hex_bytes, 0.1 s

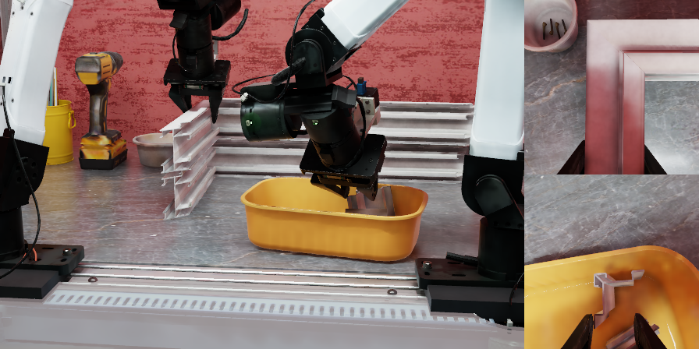R 131 277 1025, 34 73 60, 88 -3 -47, 33. L -103 220 1312, 3 89 45, 99 3 -12, 37. Camera 351, 0 24 97, 100 0 0

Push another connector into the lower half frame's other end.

800800800800800800A15800800800800800800FFF
